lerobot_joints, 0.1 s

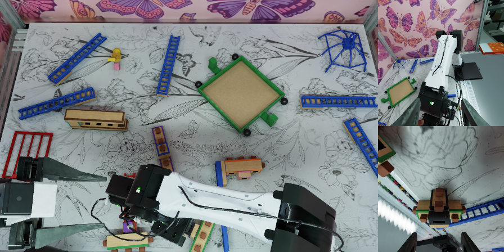R joints 72 118 95 -83 -1 8, 99 12 96, -11 -23 -97, 90 -43 0, 54. L joints -15 53 91 -80 66 49, 83 122 445, 6 -96 -28, -99 -1 -15, 54. Camera 3 2 866, 40 0 -92, 0 -100 0
{"right_j1.pos": 71.7, "right_j2.pos": 117.8, "right_j3.pos": 95.5, "right_j4.pos": -82.9, "right_j5.pos": -1.4, "right_j6.pos": 7.6, "right_grip.pos": 59, "left_j1.pos": -14.6, "left_j2.pos": 53.0, "left_j3.pos": 90.6, "left_j4.pos": -80.4, "left_j5.pos": 66.0, "left_j6.pos": 49.4, "left_grip.pos": 58}

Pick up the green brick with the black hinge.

{"right_j1.pos": 71.9, "right_j2.pos": 117.9, "right_j3.pos": 95.7, "right_j4.pos": -83.7, "right_j5.pos": -1.4, "right_j6.pos": 7.6, "right_grip.pos": 60, "left_j1.pos": -14.6, "left_j2.pos": 53.0, "left_j3.pos": 90.6, "left_j4.pos": -80.4, "left_j5.pos": 65.9, "left_j6.pos": 49.4, "left_grip.pos": 60}
